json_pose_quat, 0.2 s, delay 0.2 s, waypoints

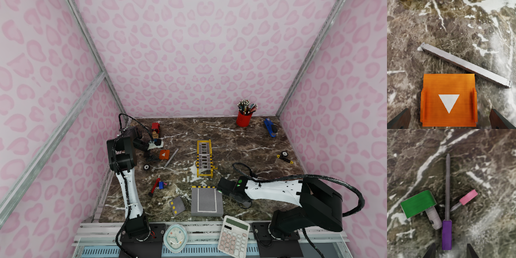R 161 -184 31, 33 -32 -89, -68 -74 1, 35. L 414 276 28, -2 -74 -67, -100 5 -2, 87. Camera -122 59 876, 65 1 -76, -1 -100 -2
{"right": {"position": [0.161, -0.184, 0.031], "rotation": [0.089, 0.906, -0.352, 0.217], "gripper": 0.035}, "left": {"position": [0.414, 0.276, 0.028], "rotation": [0.288, 0.629, -0.664, 0.285], "gripper": 0.087}}

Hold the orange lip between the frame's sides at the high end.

{"right": {"position": [0.168, -0.183, 0.017], "rotation": [0.087, 0.905, -0.354, 0.219], "gripper": 0.034}, "left": {"position": [0.415, 0.268, 0.016], "rotation": [0.307, 0.627, -0.654, 0.292], "gripper": 0.088}}
